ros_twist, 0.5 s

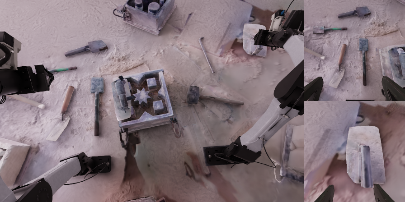R 540 -561 114, 62 -18 -76, -24 -97 4, 61. L 278 360 348, 49 1 -87, 3 -100 1, 92. Camera 60 26 773, 28 -2 -96, -7 -100 0

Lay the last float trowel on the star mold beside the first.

right_twist: {linear: {x: 0.018, y: -0.045, z: -0.015}, angular: {x: 0.00, y: 0.00, z: -0.02}}
right_gripper: {position: 0.062}
left_twist: {linear: {x: 0.000, y: 0.000, z: 0.000}, angular: {x: 0.00, y: 0.00, z: 0.00}}
left_gripper: {position: 0.092}
